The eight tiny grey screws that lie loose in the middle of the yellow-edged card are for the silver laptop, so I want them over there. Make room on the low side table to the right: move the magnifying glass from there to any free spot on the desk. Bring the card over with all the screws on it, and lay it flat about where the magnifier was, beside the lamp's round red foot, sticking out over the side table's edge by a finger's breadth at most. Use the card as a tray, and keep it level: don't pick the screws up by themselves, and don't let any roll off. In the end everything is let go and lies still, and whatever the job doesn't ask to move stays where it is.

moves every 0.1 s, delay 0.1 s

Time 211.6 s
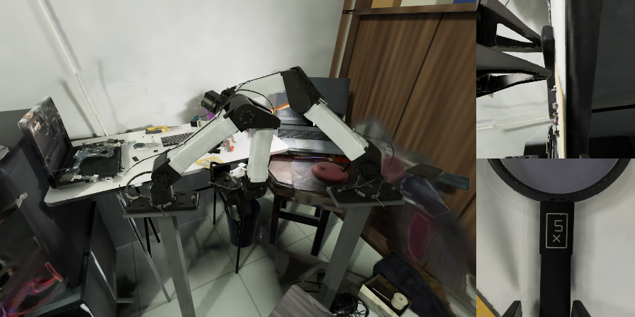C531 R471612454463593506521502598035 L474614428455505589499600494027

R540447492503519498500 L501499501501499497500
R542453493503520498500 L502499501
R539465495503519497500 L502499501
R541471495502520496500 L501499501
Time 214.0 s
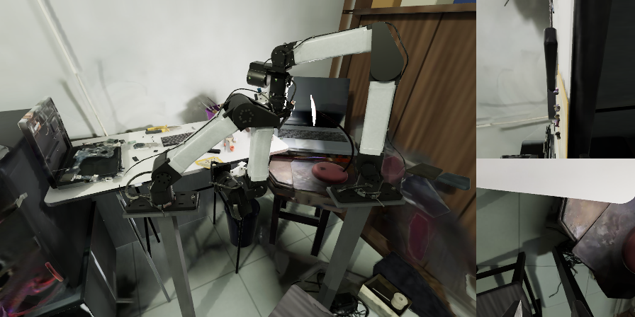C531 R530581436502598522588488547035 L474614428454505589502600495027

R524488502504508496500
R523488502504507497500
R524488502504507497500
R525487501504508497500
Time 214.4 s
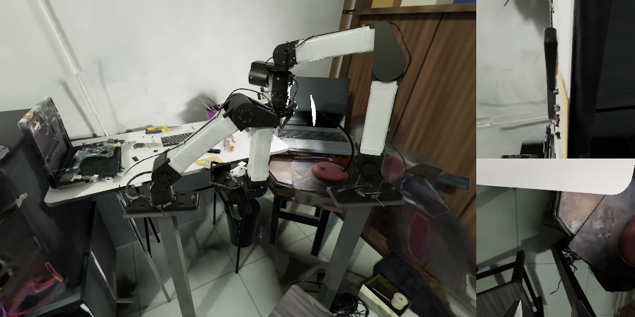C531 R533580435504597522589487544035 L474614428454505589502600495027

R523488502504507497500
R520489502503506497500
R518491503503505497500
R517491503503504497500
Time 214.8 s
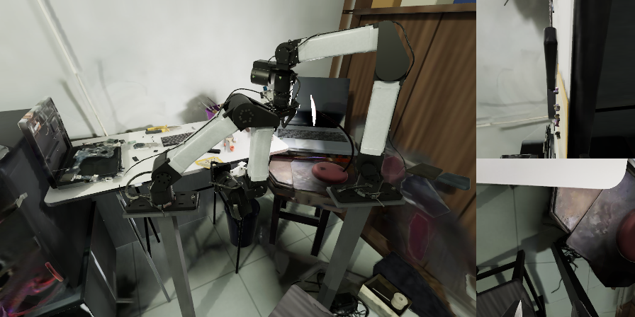C531 R535579435505597522590486541035 L474614428454505589502600495027

R516491503504504497500
R516491503504504497500
R516491503504504497500
R516491503504504497500
R516491503504503497500
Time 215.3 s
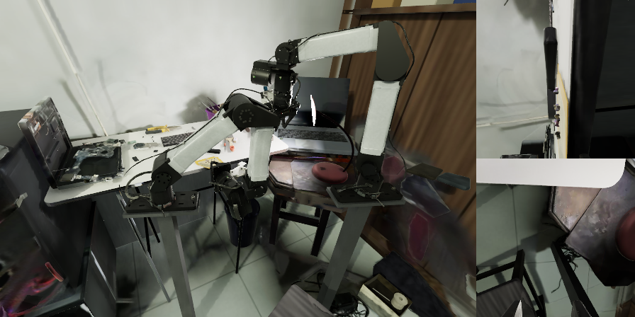C531 R535579435505597522590486540035 L474614428454505589502600495027

R514492503503503498500
R512493502502503498500
R511494502502503498500
R511494502502502499500
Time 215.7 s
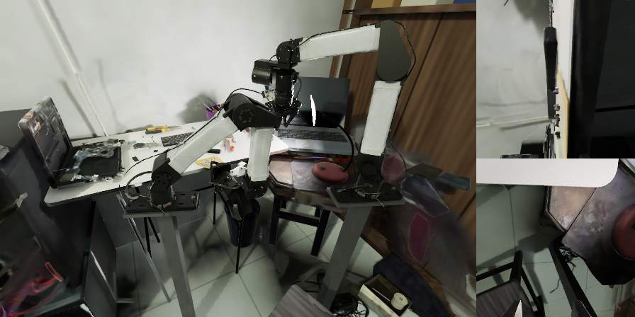C531 R536578435506597523591485540035 L474614428454505589502600495027

R510494503502502499500
R510494503502502499500
R509494503503502499500
R509494502502502499500
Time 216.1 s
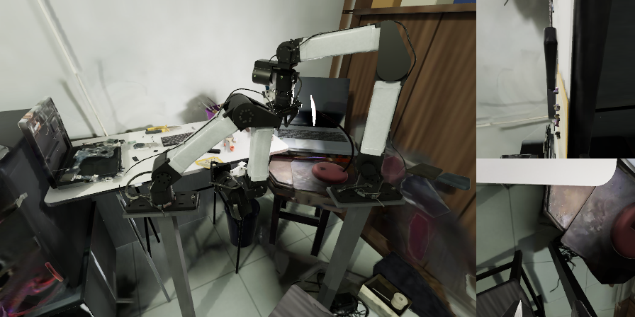C531 R537578435507597523591485539035 L474614428454505589502600495027

R509494502502502499500
R509494502502502499500
R509494502502502499500
R509494502502502499500
R508494502
R506496501
R504499501
R502500501
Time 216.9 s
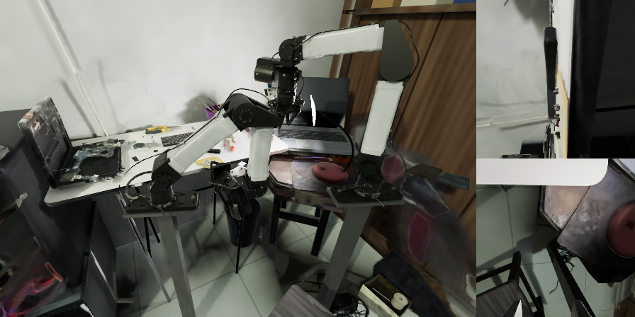C531 R538577435507597524591484538035 L474614428454505589502600495027

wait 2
L501500500500500500495
L500500500500500500495
L500500500500500500494
L500500500500500500494
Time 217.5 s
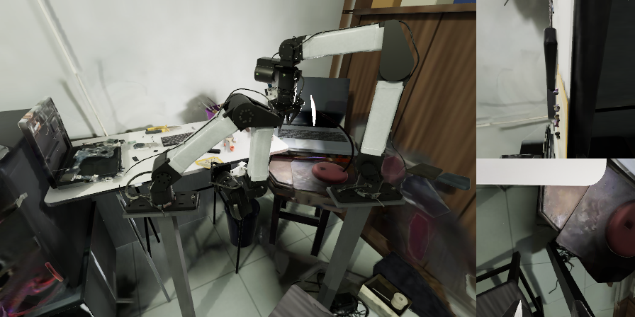C531 R539577436508597524591484538035 L474614428454505589502600495022

L500500500500500500494
L500500500500500500494
L500500500499500500494
L500500500500500500495
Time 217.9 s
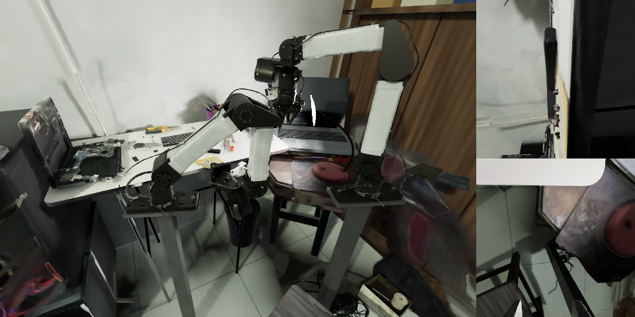C531 R539577436508597524591483537035 L474614428454505589502600495013

L500500500500500500495
L499501500500500501495
L499501500500500501495
hold
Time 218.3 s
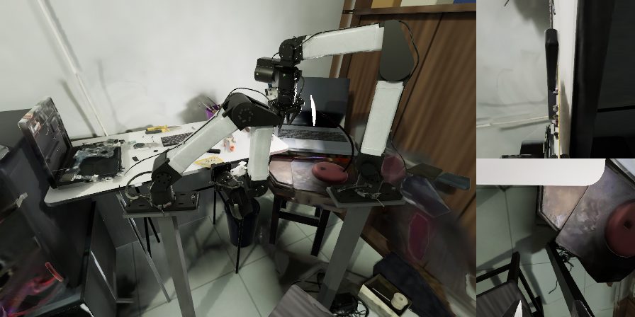C531 R539577436508597524591483537035 L474613429454505589502600495002

hold
hold
hold
hold
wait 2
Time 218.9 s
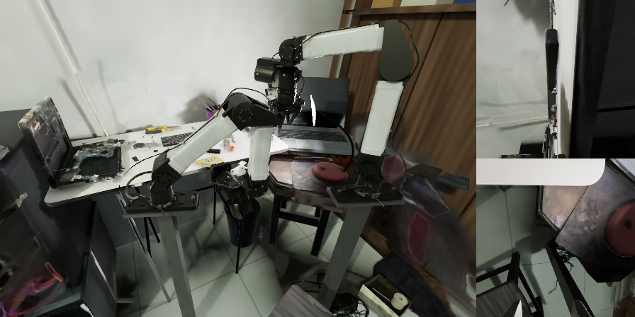C531 R539577436508597524591483537035 L474613429454505589503600496000

hold
hold
hold
hold
hold
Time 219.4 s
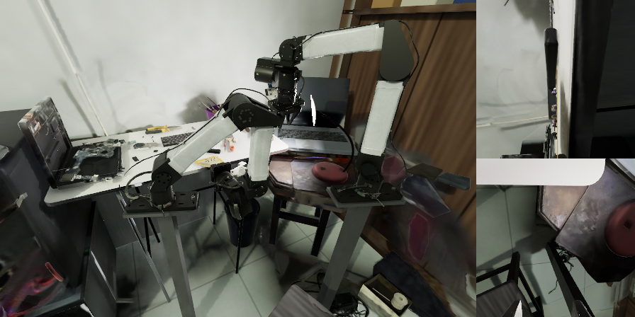C531 R539577436508597524591483537035 L474614429454505589502600495000

L500499500
L500498499500501500500
L502496498500504500500
L504494496500506500500
L510493493500511499500
L517491491500515497500
L527491490500519496500
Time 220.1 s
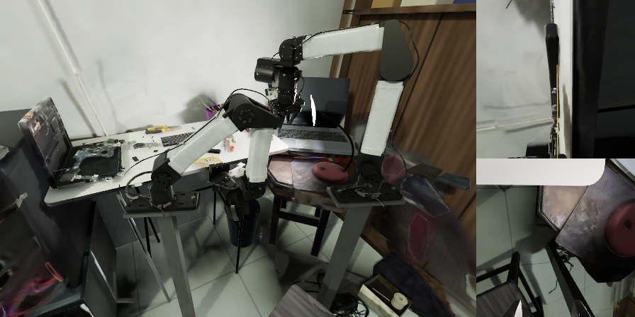C531 R539577436508597524591483537035 L474613427458504590498600494000

L532491489500521495500
L538493489500521495500
L542494489500521495500
L548497490500519495500
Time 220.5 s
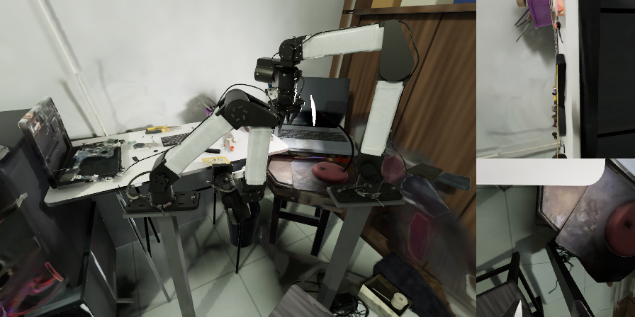C531 R539577436508597524591483537035 L481610424475505597497600494000

L552499491500518496500
L541499494501513496500
L544500496501511496500
L548500497501509496500
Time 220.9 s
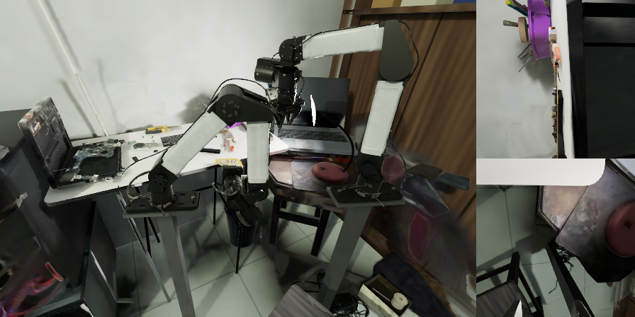C531 R539577436508597524591483537035 L492611421489507599496600492000

L543499497501508495500
L548499499502508494500
L550500500502507495500
L546499501503506494500
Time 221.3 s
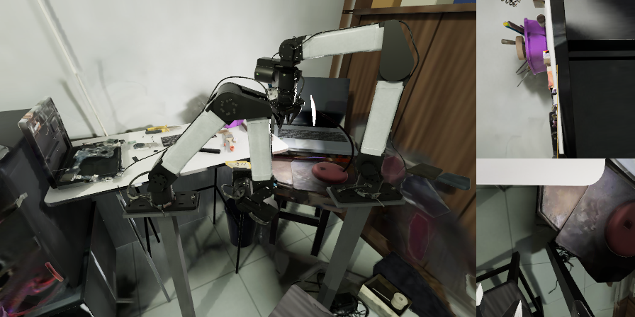C531 R539577436508597524591483537035 L501614421493509599494599491000

L550499501503506493500
L552501502504505494500
L546499503504504493500
L547502504504504493500
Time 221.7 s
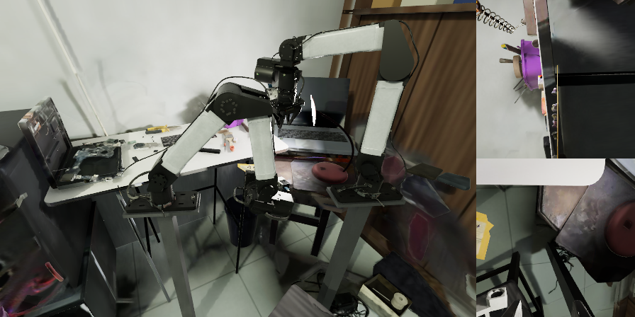C531 R539577436508597524591483537035 L513617422497510599494599489000

L545506504505504494500
L539504504505503494500
L543505504505503493500
L547503504505503491500
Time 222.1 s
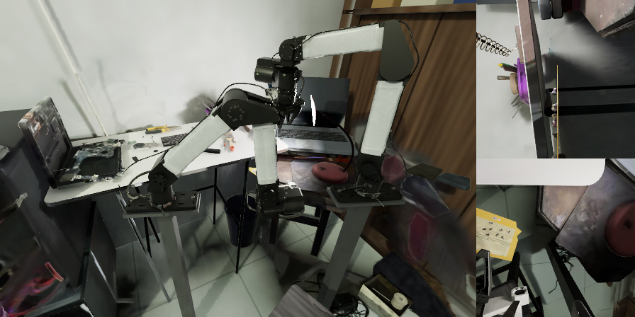C531 R539577436508597524591483537035 L523622423501511599492599490000

L542500503505502490500
L543500503504503489500
L546499503504503489500
L541497503503503488500
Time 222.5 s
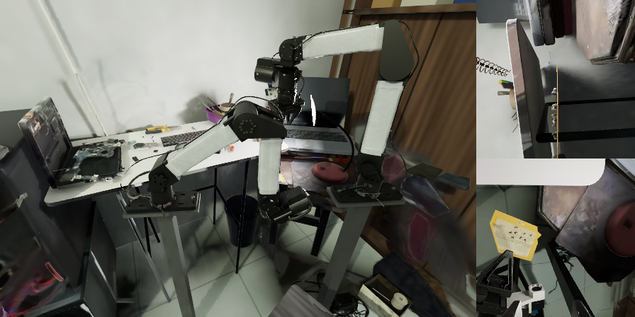C531 R539577436508597524591483537035 L533628423504509600490599492000

L542497503503504488500
L544497502502506488500
L539496502502505488500
L539495502502507489500
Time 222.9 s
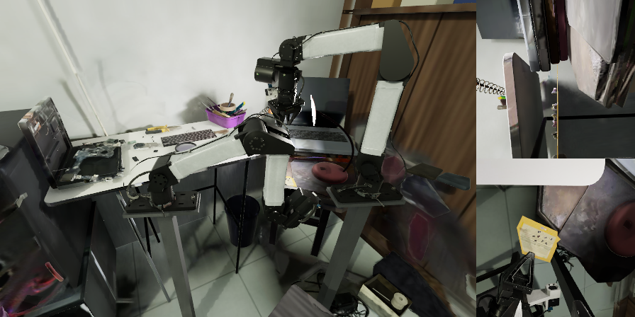C531 R539577436508597524591483537035 L545634424508507599491599494000

L537493502502508489500
L533493502502507489500
L529492501502507489500
L526490500502507489500
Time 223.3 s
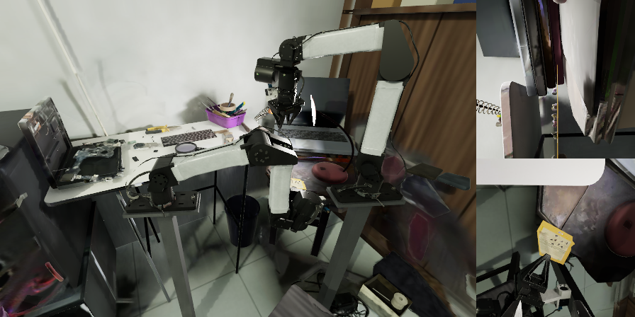C531 R539577436508597524591483537035 L554637425514506599491600495000

L525489500501507488500
L520488500501506489500
L518487500501505489500
L516488500501505489500
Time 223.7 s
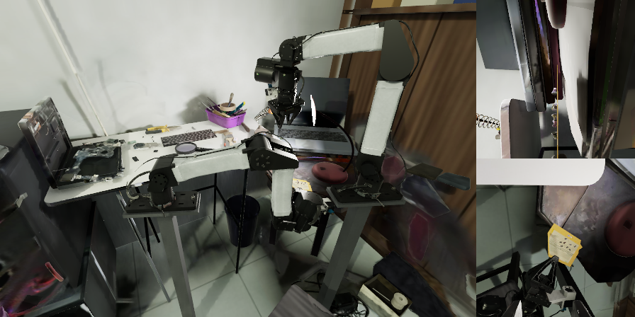C531 R539577436508597524591483537035 L559638425520506598492600496000

L516488500501505488500
L515488500501505488500
L513487500501504488500
L513486500501504488500
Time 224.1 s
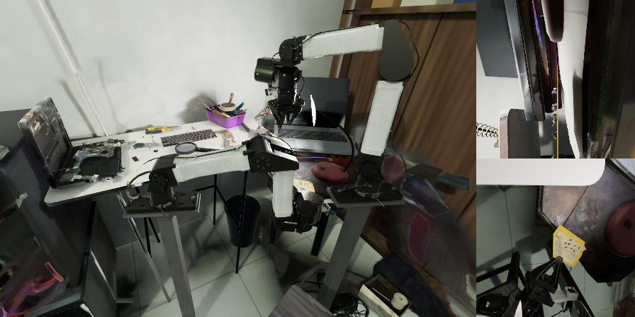C531 R539577436508597524591483537035 L562639425523506597492600496000

L514486500501504488500
L512485500501504488500
L510485499502503488500
L507484499502502488500
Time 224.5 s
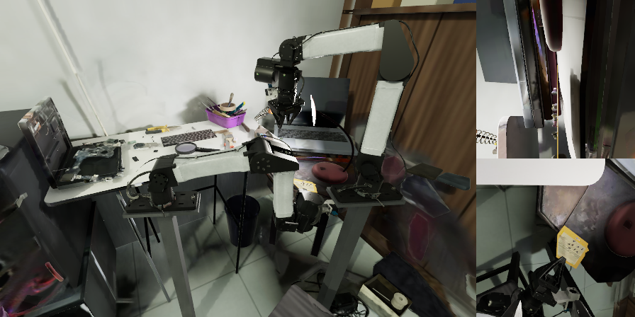C531 R539577436508597524591483537035 L564640426526506596492600496000

L506484499501501488500
L506484499501501488500
L506483499501501488500
L506483499501501488500
L506483499501501488500
L506483499501501488500
L506483499501501488500
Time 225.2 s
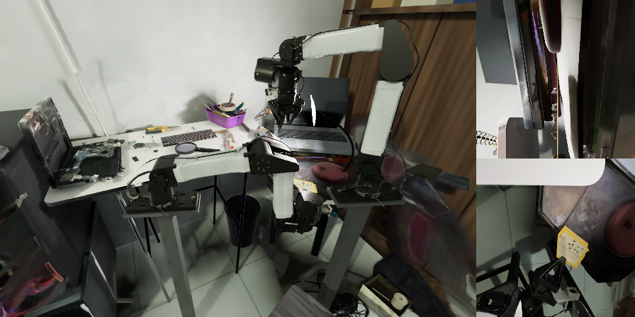C531 R539577436508597524591483537035 L565640426526506596492600496000

L506484499501501489500
L505486499501501490500
L503489499501501492500
L502491499500500494500
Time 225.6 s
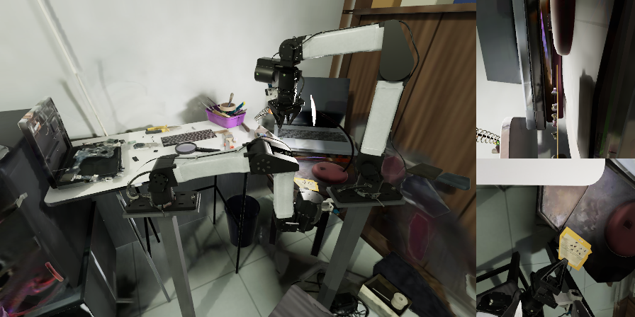C531 R539577436508597524591483537035 L565638426527504596497600497000

L501492499500500494500
L501493499500500494500
L501493500500500495500
L501493500500500495500
L501493499500500494500
L501493499500500495500
L501493499500500495500
L501493500500500495500
L502493500500501494500
L502493499500501494500
L501494499500500495500
L501495499500500495500
L502499499500500495500
L503503499501500496500
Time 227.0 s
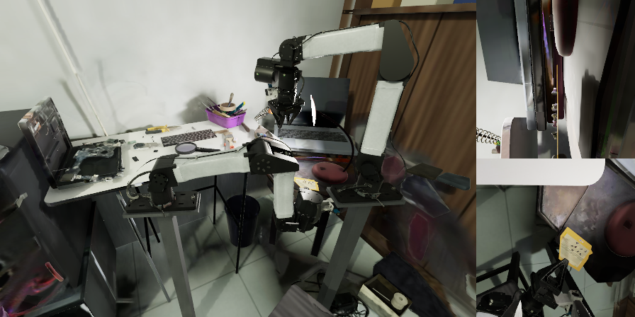C531 R539577436508597524591483537035 L566638426527504596498600497000

L503507499501500497500
L501509499
L500506499
L501504499500500497500
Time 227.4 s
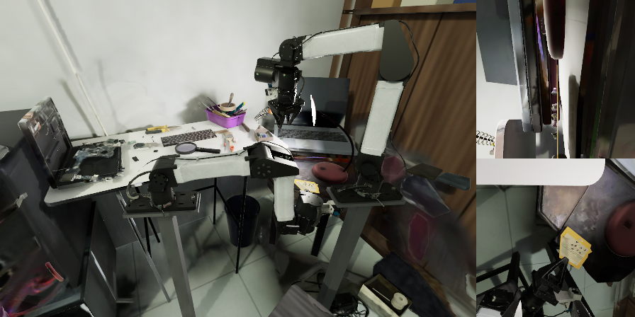C531 R539577436508597524591483537035 L566641426527504596497600497000

L502503499500500496500
L502502499500500496500
L500503499500501497500
L499503499
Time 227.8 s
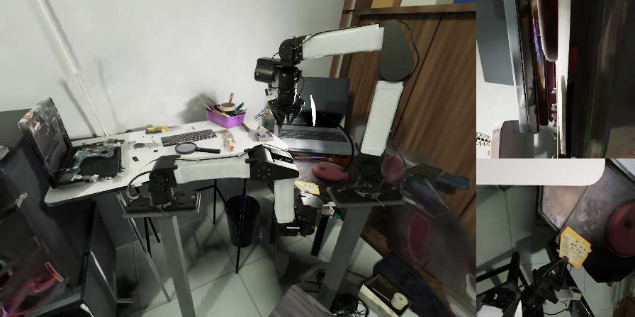C531 R539577436508597524591483537035 L567643426527503596497600497000

L499502499
L499502499
L499502499
L499502499
L499502499
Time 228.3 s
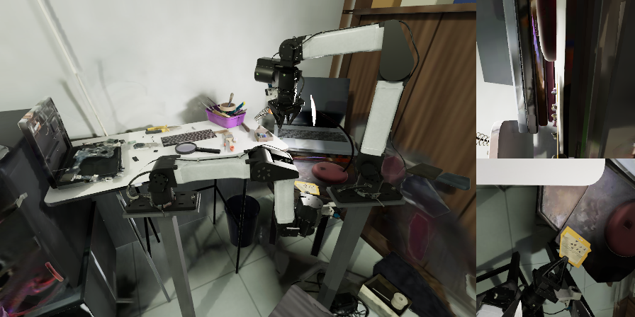C531 R539577436508597524591483537035 L567643426527503596498600497000

L499502499
L498502499
L498502499
L498502499
L498502499
L498502499
L498502499
L498501499
L499501499
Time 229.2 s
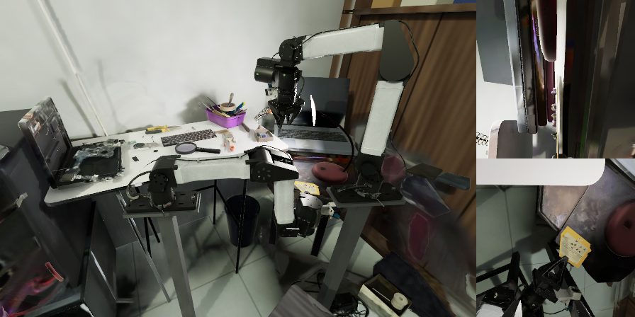C531 R539577436508597524591483537035 L567643426527503596499600497000

L499501499
hold
R500500500501500500540 L499501499500500500540
R500500500500500500540 L499501499500500500540
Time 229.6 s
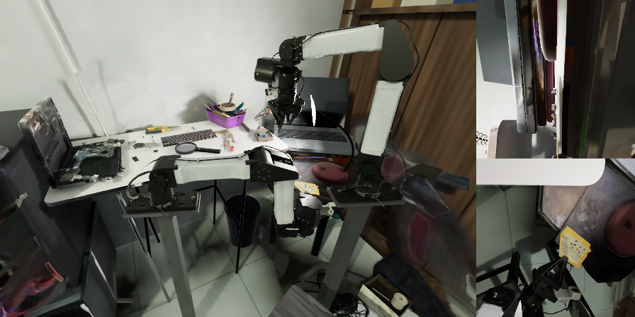C531 R539577436508597524591483537045 L567643426528503596499600497008

R500500500500500500521 L499500499500500499527
L500498499500500499505
L501497499
L501497499
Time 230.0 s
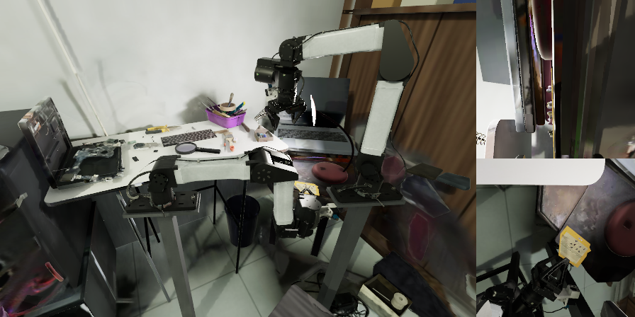C531 R539577436508597524591483537075 L567644426528503596499600497043

L501497499
L501497499
L501497499
L501497499
L500497497
L500496496
R502503499501498499500 L498495492
R504507498501496498500 L495494489
R510517496501491497500 L489492484499503500500
R515522496502487496500 L484487481499506499500
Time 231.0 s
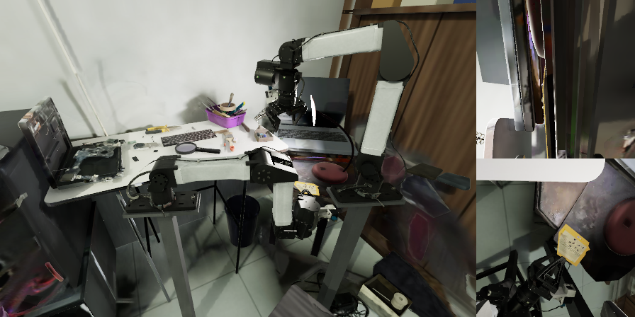C531 R540579435510597523590481539075 L565646424528504596496600497043

R518527496503483495500 L478479483496509499500
R517529498504480495500 L480468485494512496500
R510521501504483497500 L491465489494510492500
R509521502505482498500 L491465490492511492500
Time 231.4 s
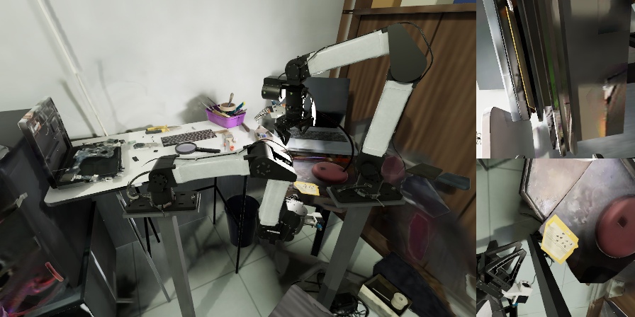C531 R548589431515596524582475551075 L553646419535511593485599494043

R508523502505481498500 L485469489490512494500
R509521501505483498500 L483473490490511497500
R509524501504483497500 L484472490488511496500
R508526501505482497500 L482472490487511498500
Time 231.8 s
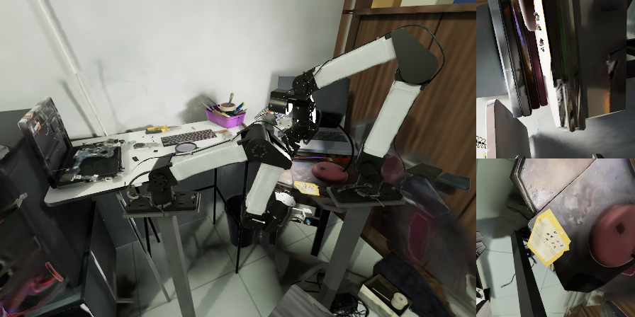C531 R554598430515595527572471563075 L544640417544519588483598487043

R508524500504483497500 L481476491488510500500
R508527498504483497500 L483480492489509500500
R506528498504482498500 L485484494489508500500
R505529497504483498500 L483486496490507502500
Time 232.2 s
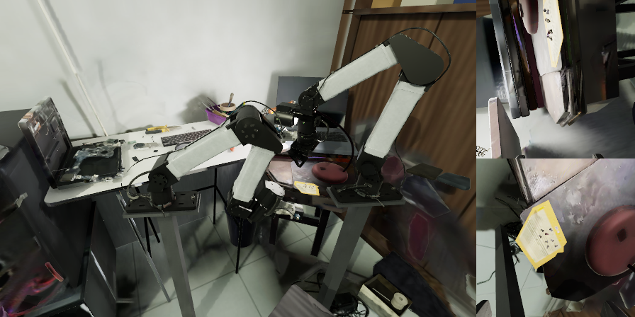C531 R560608428517594530559466573075 L536634413552530580479595478043

R505531496504483498500 L488487497492505501500
R503531496505484499500 L493489498494504500500
R503531496504485499500 L495492498495503500500
R500522499504488499500 L496493499496502500500
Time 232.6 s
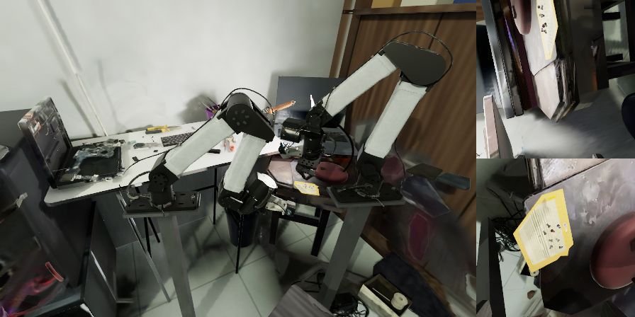C531 R565619424517593533546463581075 L532632412555537574475593472043

R497518501504490500500 L499492501
R496516501504490500500 L501492501
R499517499503491499500 L501493502
R501516498502492499500 L500493502
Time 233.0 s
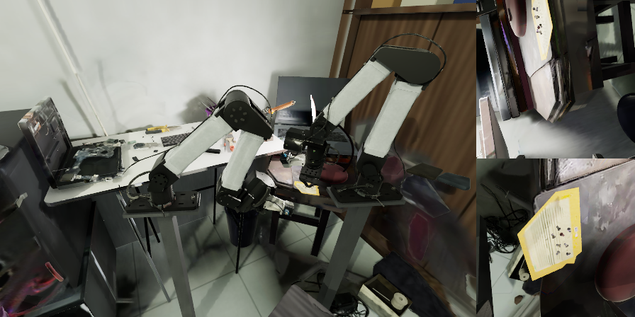C531 R567625423515592536538461584075 L531632412556540572473592471043

R500513499502493500500 L500492502
R498509500502494500500 L500492502
R498508500502495500500 L500492503
R498508500502495499500 L501492503
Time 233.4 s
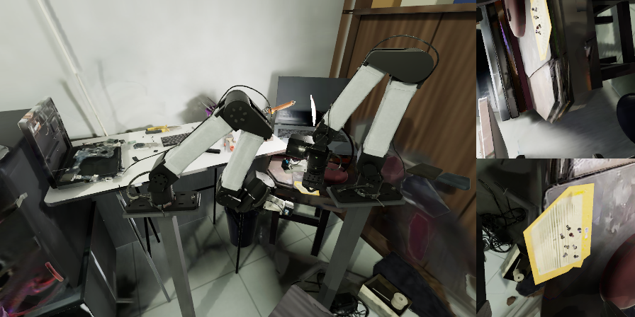C531 R568629422515592537533460585075 L531632411556540572473592470043

R501509499501495499500 L501492503
R502509498501495499500 L501492502
R501507499501496499500 L501491502
R499504500501497499500 L501492502
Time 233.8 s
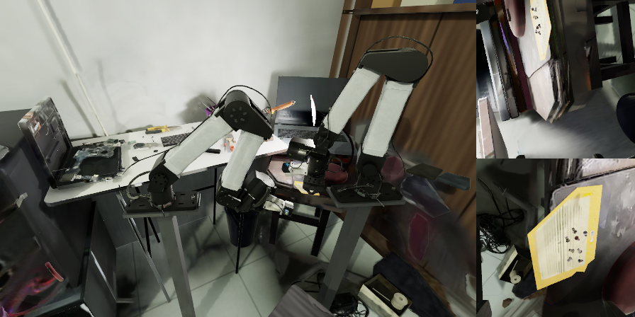C531 R569632421514591538530459586075 L531632412556540572473592470043

R498502500 L501491502
R498501500 L501491502
L501491503
L501491502
